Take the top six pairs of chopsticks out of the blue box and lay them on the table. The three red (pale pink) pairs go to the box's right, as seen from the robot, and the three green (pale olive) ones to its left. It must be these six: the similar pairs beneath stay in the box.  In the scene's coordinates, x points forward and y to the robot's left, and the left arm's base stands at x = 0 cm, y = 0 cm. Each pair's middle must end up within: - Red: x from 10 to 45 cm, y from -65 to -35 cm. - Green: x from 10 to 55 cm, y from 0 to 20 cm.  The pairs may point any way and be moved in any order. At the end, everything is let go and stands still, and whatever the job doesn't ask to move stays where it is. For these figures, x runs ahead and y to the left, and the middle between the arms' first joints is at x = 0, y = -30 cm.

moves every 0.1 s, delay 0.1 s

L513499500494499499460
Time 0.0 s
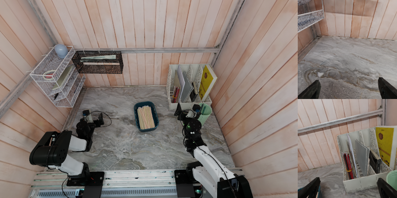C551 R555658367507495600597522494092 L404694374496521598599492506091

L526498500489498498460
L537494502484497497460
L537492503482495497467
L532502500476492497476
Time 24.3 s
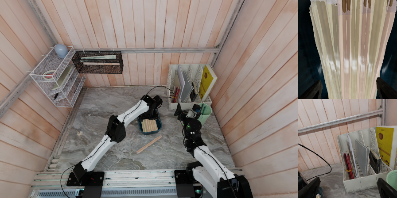C551 R555658367507495600597522494092 L497717372495599509599504517086

L507495503504499496500
L507498502503499497500
L507499502503499497500
L507498502503499497500
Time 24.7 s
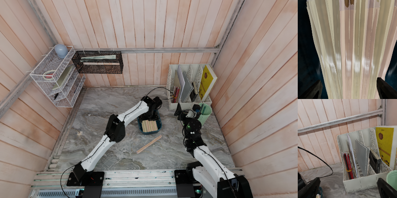C551 R555658367507495600597522494092 L496718372495599509599504517086

L506498501502499498500
L506498501502499498500
L506498501502499498500
L506498502502499498500
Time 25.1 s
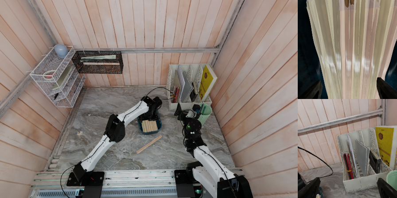C551 R555658367507495600597522494092 L496718372495599509599503517086

L506498501502499498500
L505498501
L503498499
L500498498
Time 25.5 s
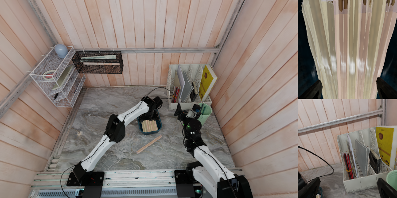C551 R555658367507495600597522494092 L498718373497599511598501518086

L498498499
L498498499
L498497499
L498497499
L498497499
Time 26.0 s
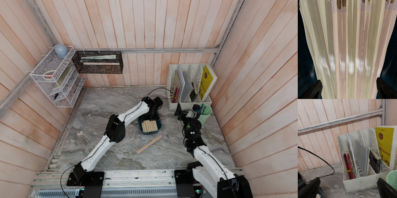C551 R555658367507495600597522494092 L499718373497599511598501518086

L499497500
L500497500
L500497500
L500496500
L501496499
L501496500
L501497500
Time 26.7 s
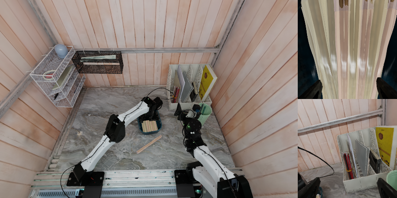C551 R555658367507495600597522494092 L498718372496599511598502518086

L502497501
L502497501
L502497501
L502497501
L502497501
L502497501
L502498501
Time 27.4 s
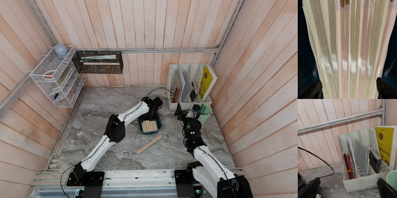C551 R555658367507495600597522494092 L498718372496599511598502518086

L501499501
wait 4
L501501500
hold
hold
L501501500500500500460
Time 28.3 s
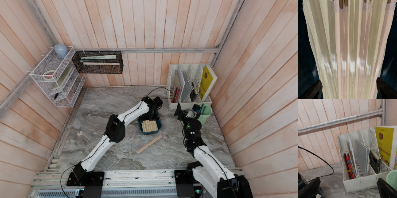C551 R555658367507495600597522494092 L498718372497599511598501518086

L501501500500500500460
L500501500500500500476
hold
hold
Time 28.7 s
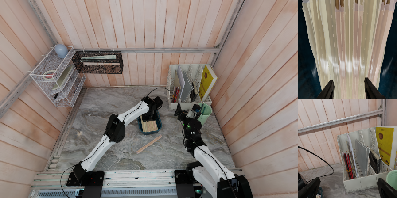C551 R555658367507495600597522494092 L498718373497599511598501518048

hold
L500495499500500500507
L500490499
L495475498
L491464497
L480458493
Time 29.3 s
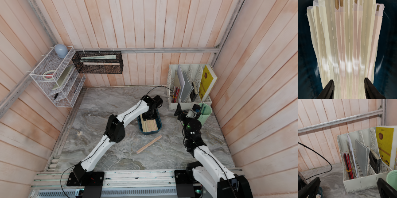C551 R555658367507495600597522494092 L499713373499599513598499518048

L471453490497500502500
L474469490496500503500
L479482494497500503500
L486498497497500503500
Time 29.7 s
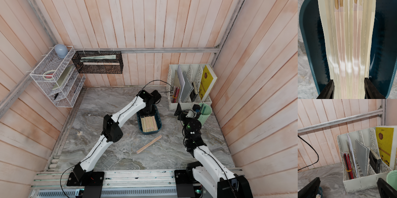C551 R555658367507495600597522494092 L495699372500599514598497518047

L491507497496500504500
L492508497496500504500
L494506499497500503500
L494512499497500503500
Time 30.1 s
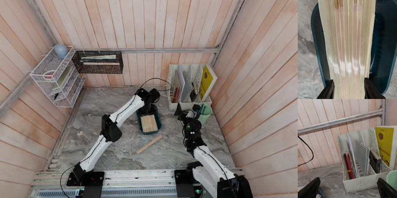C551 R555658367507495600597522494092 L494696371500599514598497518047

L495516499497500503500
L497514500497500503500
L501504503
L503498503
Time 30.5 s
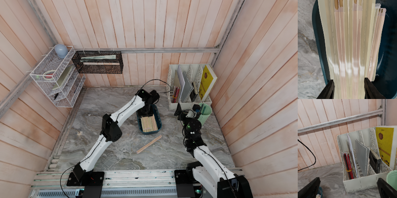C551 R555658367507495600597522494092 L492700371497599511598502518047

hold
L499500498
L500497499
L500496500
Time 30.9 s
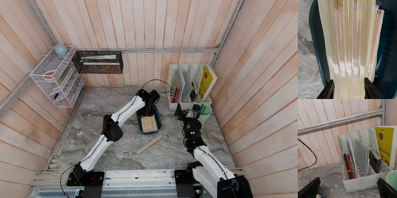C551 R555658367507495600597522494092 L492701371496599511598502518047

L500496500
L501496500
L500496500
L501496500
L501498500
L500498500
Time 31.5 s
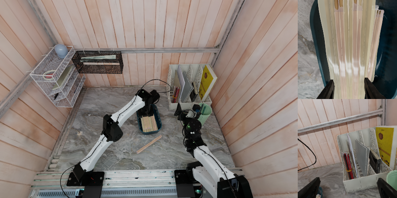C551 R555658367507495600597522494092 L492700371496599511598502518048

hold
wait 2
L501498500
L501496501
L501496501
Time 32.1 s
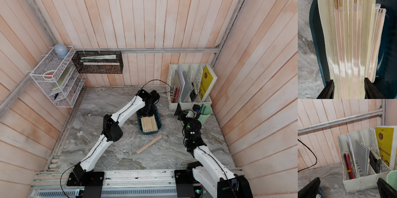C551 R555658367507495600597522494092 L492701371496599510598502517048

L501495501
L501495501
L501497500
hold
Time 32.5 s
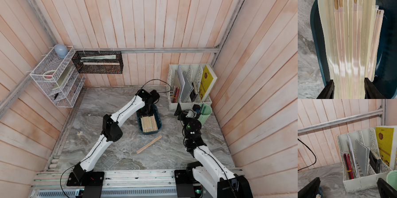C551 R555658367507495600597522494092 L492700371497599511598501518048

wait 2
L488499497
L476498495
L464497493
L463494500504500496500
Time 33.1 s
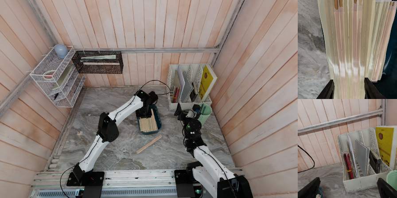C551 R555658367507495600597522494092 L487700367494600508598505517048

L464498502504500496500
L464504500503501497500
L466506499502501498500
L464508496
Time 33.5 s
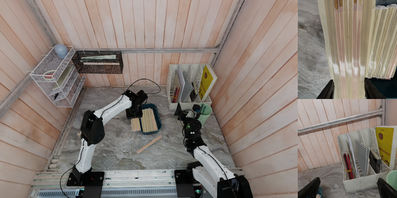C551 R555658367507495600597522494092 L473697365496599510598502519048

L463506495
L461506494
L461505494
L461506494
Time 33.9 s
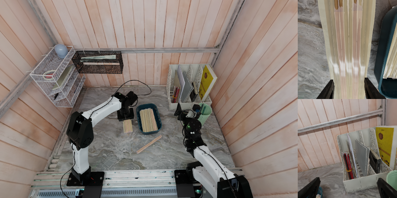C551 R555658367507495600597522494092 L459697363496599511598501520048

L461507493
L460508492
L460508491
L460508491
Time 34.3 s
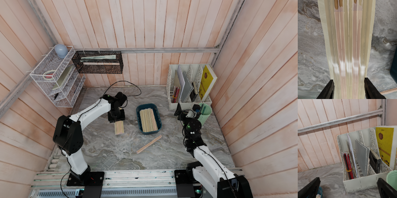C551 R555658367507495600597522494092 L445696360497599511598501521048

L460508491
L460508491499503500500
L460508491499503500500
L460508490498503500500
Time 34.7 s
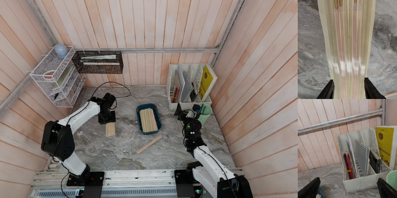C551 R555658367507495600597522494092 L431696357497599512598500522048

L461509490498503500500
L461509489498504500500
L461509489498504499500
L461509489498504499500
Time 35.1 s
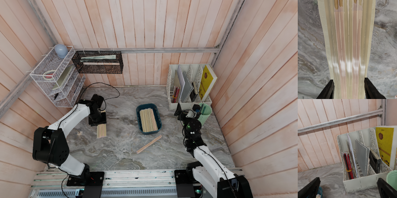C551 R555658367507495600597522494092 L417696354497599512597500523048

L461511490498504499500
L462513489498505499500
L464520489498505499500
L467526490498505499500
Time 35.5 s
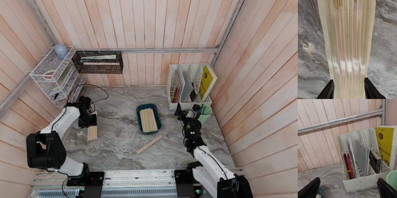C551 R555658367507495600597522494092 L403697351497599511597501524048

L475535494499505499500
L483540497500505499500
L491534501500505499500
L497533504500504499500
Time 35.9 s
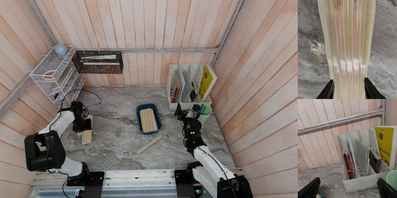C551 R555658367507495600597522494092 L394705348497599511597501522048

L499532505500503498500
L501535502498502498500
L501533500497501498500
L501527500
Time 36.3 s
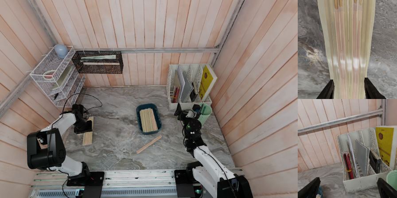C551 R555658367507495600597522494092 L393711349497599512598501520048

L501524500
L501523499
L501524497497500498500
L502525496497501498500
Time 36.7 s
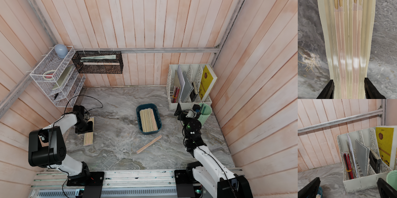C551 R555658367507495600597522494092 L393714350496599513598501520048

L502524496497501498500
L502523496497500498500
L502520496496500498500
L502518496496500498500
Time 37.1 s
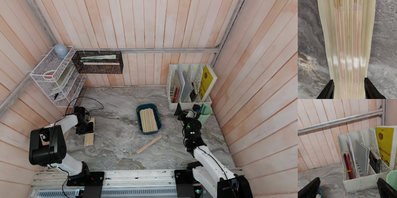C551 R555658367507495600597522494092 L393717350496599514598501520048

L502516495496500498500
L502515495496500498500
L502515494496500498500
L502515494496500498500
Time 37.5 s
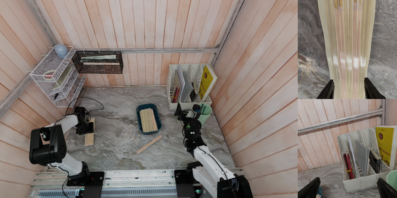C551 R555658367507495600597522494092 L393717350496599514598501520048

L502513494496500498514
L502508496498500498513
L501503499500500499508
hold
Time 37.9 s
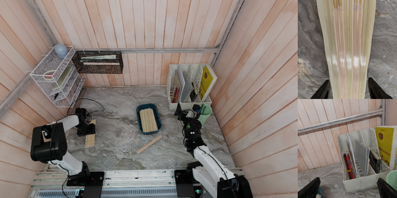C551 R555658367507495600597522494092 L394721349498599511598500520060

hold
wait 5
L500490496499500500500
L500480492
L502479481497500499500
